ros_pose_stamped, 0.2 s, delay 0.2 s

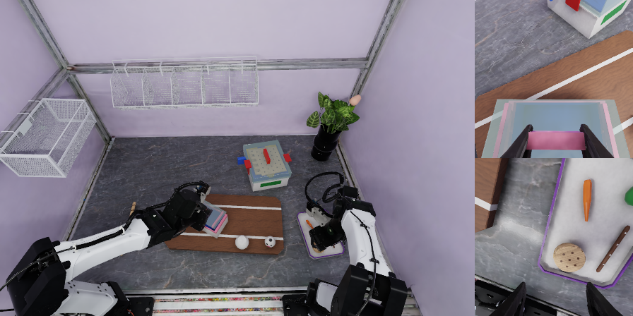R 181 -343 75, 6 13 -99, 39 -92 -9, 60. L 287 53 115, 62 -35 -70, -51 -86 -2, 46. Camera -118 -63 881, 64 -1 -77, -2 -100 -1
right_pose: {position: {x: 0.1808, y: -0.3428, z: 0.0748}, orientation: {x: -0.978, y: -0.197, z: -0.042, w: 0.056}}
right_gripper: {position: 0.0599}
left_pose: {position: {x: 0.2868, y: 0.0526, z: 0.1147}, orientation: {x: 0.888, y: -0.248, z: 0.376, w: 0.094}}
left_gripper: {position: 0.0459}

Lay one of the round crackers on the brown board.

right_pose: {position: {x: 0.1862, y: -0.3531, z: 0.0724}, orientation: {x: -0.946, y: -0.312, z: -0.084, w: 0.041}}
right_gripper: {position: 0.0610}
left_pose: {position: {x: 0.2869, y: 0.0525, z: 0.1147}, orientation: {x: 0.888, y: -0.248, z: 0.375, w: 0.094}}
left_gripper: {position: 0.0007}
